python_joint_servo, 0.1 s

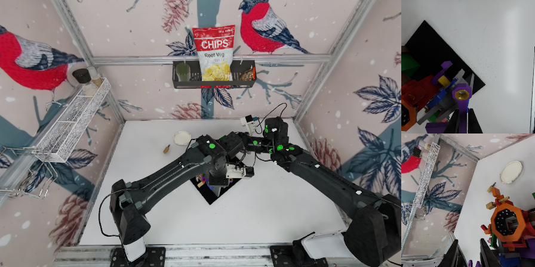R joints 21 85 65 -5 -43 44, 361 -48 263, 37 88 -30, 32 -42 -85, 27. L joints -54 105 105 -74 3 43, 232 -22 195, 10 -24 -96, -99 10 -13, 10. Camera -51 62 798, 65 0 -76, -1 -100 -1
right.servo_j([0.359, 1.488, 1.136, -0.080, -0.756, 0.768])
right.gripper.move(0.027)
left.servo_j([-0.941, 1.836, 1.834, -1.300, 0.058, 0.743])
left.gripper.move(0.010)

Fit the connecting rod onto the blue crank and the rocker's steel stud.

right.servo_j([0.361, 1.494, 1.125, -0.069, -0.742, 0.767])
right.gripper.move(0.026)
left.servo_j([-0.867, 1.774, 1.875, -1.222, 0.094, 1.050])
left.gripper.move(0.000)
